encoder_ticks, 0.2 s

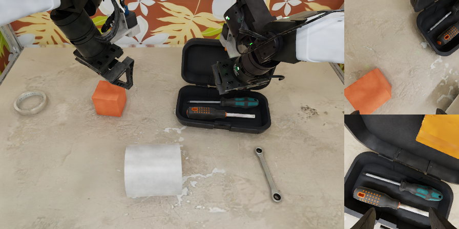R joints 27 100 75 -33 11 9, 404 -131 132, 54 7 -84, 23 -97 7, 66. L joints -16 111 101 -64 14 26, 404 147 151, 17 -29 -94, -70 -71 9, 92. Camera -53 28 542, 65 -2 -76, -2 -100 1
2357,3182,2897,1670,2170,2155,66,1866,3316,3193,1321,2203,2345,92

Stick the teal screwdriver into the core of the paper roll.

2340,3104,2784,1764,2047,1920,53,1866,3316,3193,1321,2203,2345,93
